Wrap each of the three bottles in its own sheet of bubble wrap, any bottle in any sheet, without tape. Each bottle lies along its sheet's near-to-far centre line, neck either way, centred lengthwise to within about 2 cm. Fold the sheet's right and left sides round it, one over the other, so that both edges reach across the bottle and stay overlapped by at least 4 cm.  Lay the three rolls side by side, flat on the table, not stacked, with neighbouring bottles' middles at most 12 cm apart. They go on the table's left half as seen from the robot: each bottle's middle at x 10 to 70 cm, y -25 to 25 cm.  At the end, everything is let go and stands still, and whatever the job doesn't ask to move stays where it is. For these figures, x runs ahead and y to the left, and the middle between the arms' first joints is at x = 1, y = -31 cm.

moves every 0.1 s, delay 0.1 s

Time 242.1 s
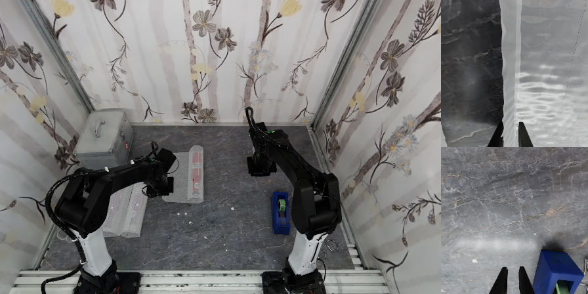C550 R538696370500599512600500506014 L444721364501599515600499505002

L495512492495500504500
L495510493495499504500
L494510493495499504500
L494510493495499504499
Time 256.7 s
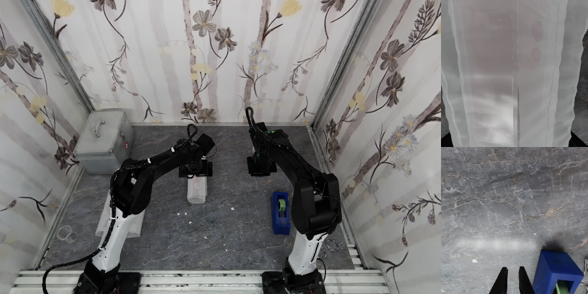C550 R538696370500599512600500506014 L476720386499597523600500504093

L495498501499498501460
L493498501499498502464
L494499500499499501482
L496500500499499501484
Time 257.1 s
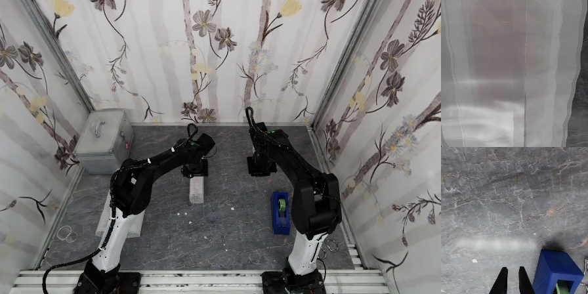C550 R538696370500599512600500506014 L476719387499597524600500505056

L496500500499499501484
L496500500499499501484
L496500500
L496500500
L496500500
L496500500
L497478504502499499490
L498457507504499497490
L496438507506499496490
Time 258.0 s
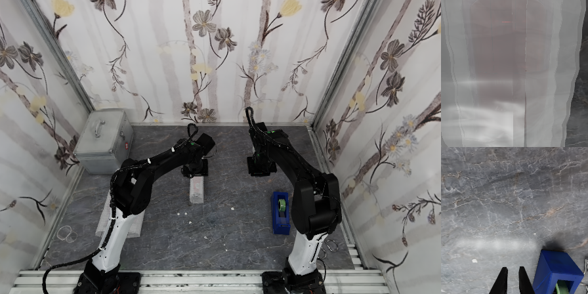C550 R538696370500599512600500506014 L476719387498597523600500505056

L495421508509499495490
L497427511510499493490
L489430502511500493490
L481433491511500493490
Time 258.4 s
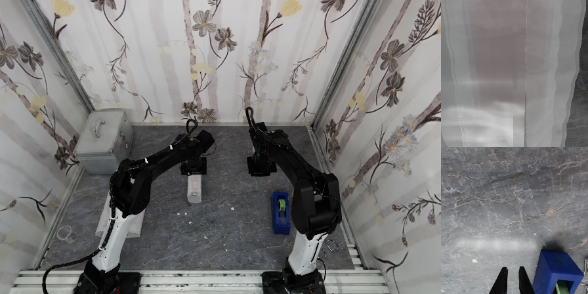C550 R538696370500599512600500506014 L474713385496598520600503505056

L476436484511501493490
L474444482511501492490
L475453485513501492490
L476462486513502491490
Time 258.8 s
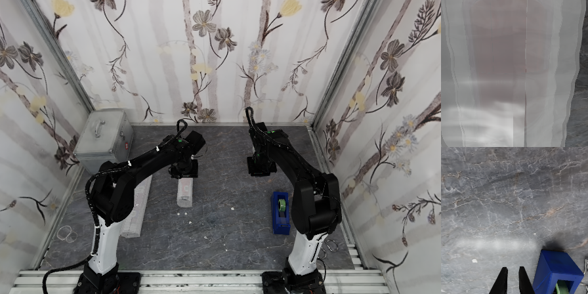C550 R538696370500599512600500506014 L463706374495598520600504505056

L477466485512502492490
L479466487512502491490
L480466488513502491490
L481470488513502491490
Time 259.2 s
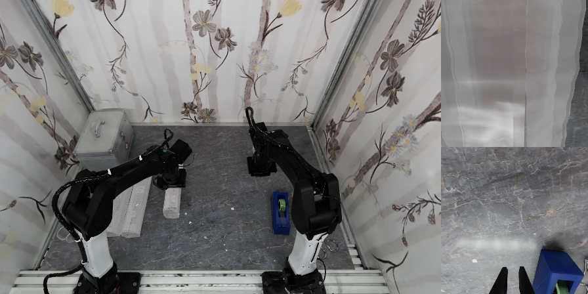C550 R538696370500599512600500506014 L453707363496598519600504504056

L480475487512502492490
L484479491511502493490
L491492498510502493490
L497502505511502493490
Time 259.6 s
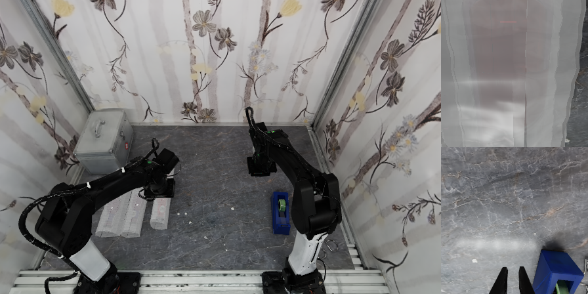C550 R538696370500599512600500506014 L445708354496598519600503503056

L501507509511502493490
L505505513511502493490
L509499520512501492490
L511495524513501492490
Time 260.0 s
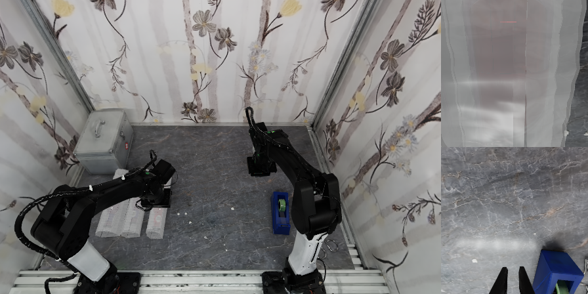C550 R538696370500599512600500506014 L442717351496598520600503501056

L509495519509500493490
L507497515506500495490
L504496510503500497490
L501496505501500497490
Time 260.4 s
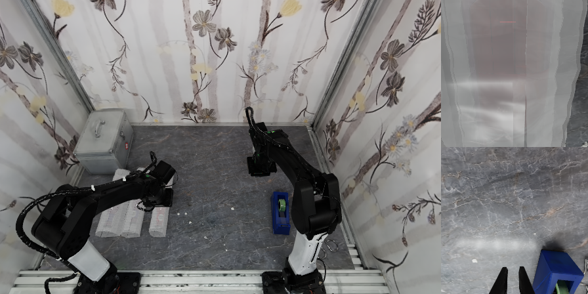C550 R538696370500599512600500506014 L443719353499597523600501501056

L500496502
L499497499499500498490
L498498497
L497499495498500499490
L497499495
L497498495
L497498495
L497498495
L497498496
L498498496
L498498496
L498498496
L498498496
L498498496
L498498496
L498498497
L498498497
L498498496
L498498496
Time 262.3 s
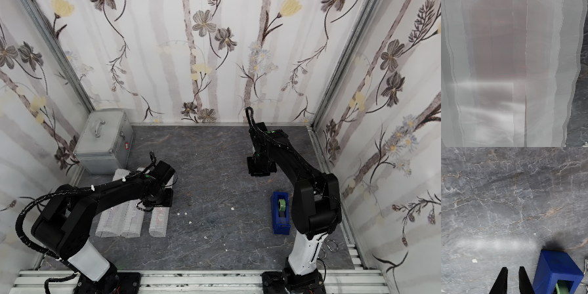C550 R538696370500599512600500506014 L443719353499597523600500501056

L498498497
L498498496
L498497496
L498498496
L498498497
L498497497
L498497497
L498497497
L498497497
L498497497
L498495496499500500514
L498493496499500500512
L499486497500500500510
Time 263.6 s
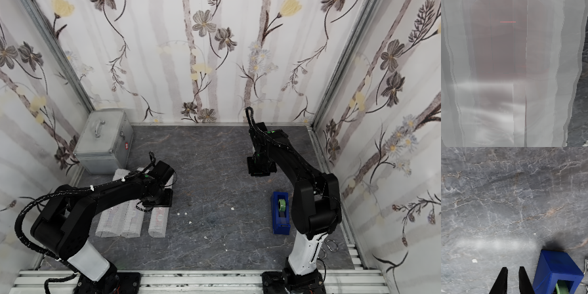C550 R538696370500599512600500506014 L442719352499598522600500501062

L502480502
L503464505
L505450508503500498500
L505440510504500498500
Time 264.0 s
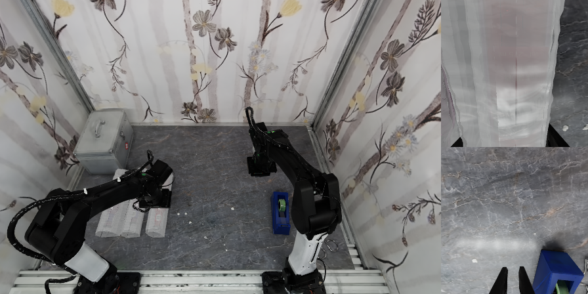C550 R538696370500599512600500506014 L441713349498598519600502501067

L504438508503500498500
L502447503
L500454500
L500471498
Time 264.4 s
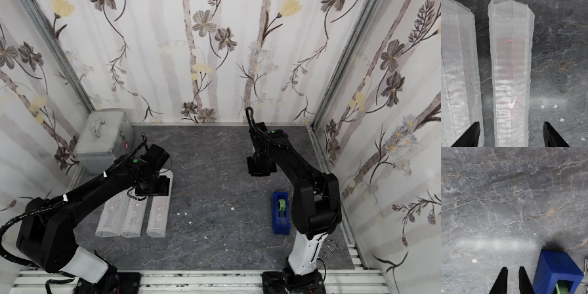C550 R538696370500599512600500506014 L442694352500598522600500502067

L501483499
L501492501
L503493505
L505492508504501498500
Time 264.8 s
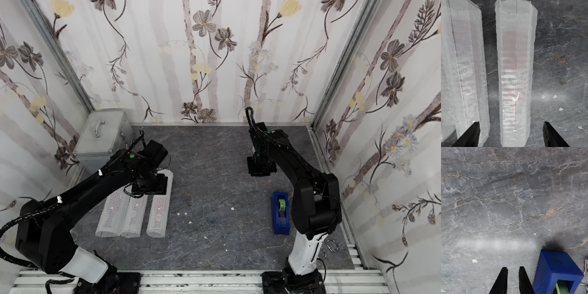C550 R538696370500599512600500506014 L441692350498598519600501502067

L506492509504501498500
L506492509505501498500
L506492509505501498500
L506492510505501498500
L506492510505501498500
L506492510505500498500
L506492510505500498500
L506492510505500498500
L506492510505500498500
L506492510505500498500
L506492509504500498500
L505494507504500498500
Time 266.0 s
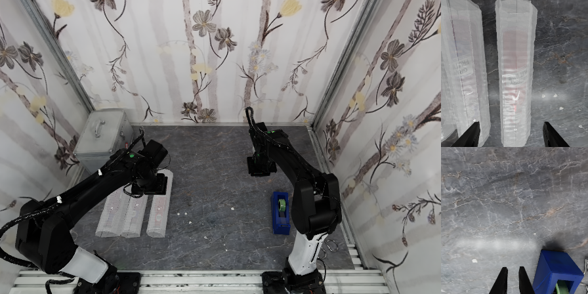C550 R538696370500599512600500506014 L441691350499598520600501501067

L503497505
L502499503
L502499503
L502499503
L502499503
L502499503
L502499503
L502499502
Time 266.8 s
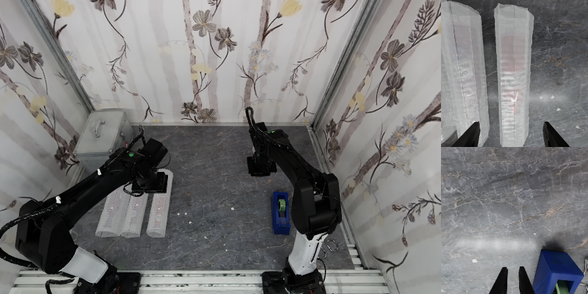C550 R538696370500599512600500506014 L442690351499598521600500501067

hold
hold
hold
hold
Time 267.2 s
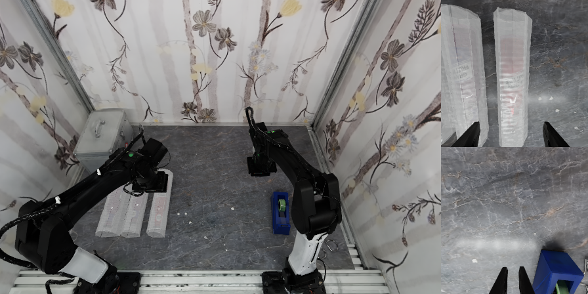C550 R538696370500599512600500506014 L442690352500598522600500501067

hold
hold
hold
hold
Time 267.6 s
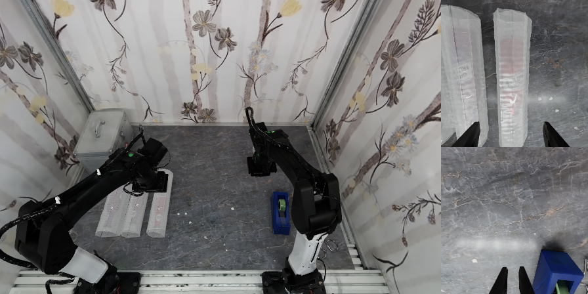C550 R538696370500599512600500506014 L442690352500598522600500501067

hold
hold
hold
hold
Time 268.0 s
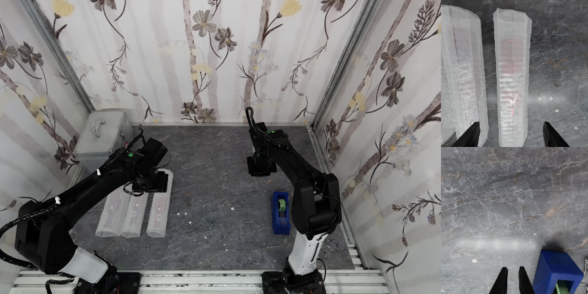C550 R538696370500599512600500506014 L442690352500598522600500501067

hold
hold
hold
hold
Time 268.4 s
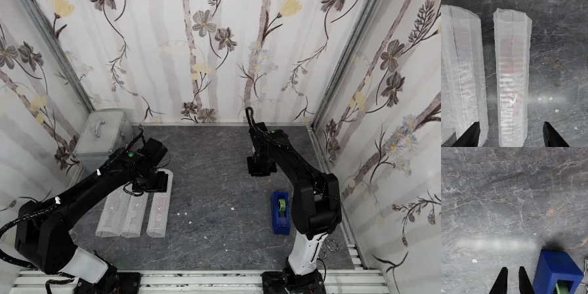C550 R538696370500599512600500506014 L442690352500598522600500502067

done
